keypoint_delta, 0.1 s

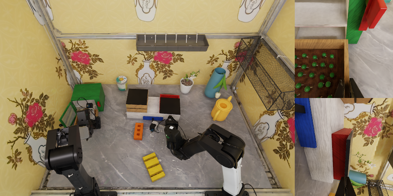R 128 795 526, 3 19 98, -1 -98 19, 0. L -320 847 547, -5 68 74, 100 -1 7, 7. Camera 894, 0 76 65, 100 0 0

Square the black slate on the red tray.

R499501505502498500502498499 L500500502490501499504500500
